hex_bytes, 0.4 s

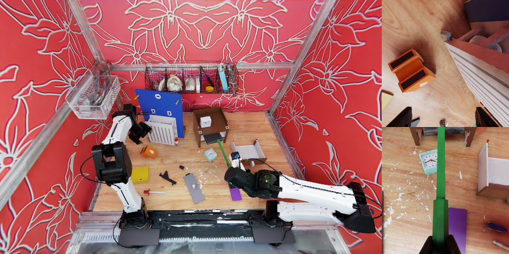R 192 705 325, -14 73 66, 98 -1 22, 16. L -269 707 545, 17 95 27, 61 -32 73, 67. Camera 862, -1 75 66, 100 1 0

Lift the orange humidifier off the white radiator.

800800800800800800FFF7FD92D70F754934B42464
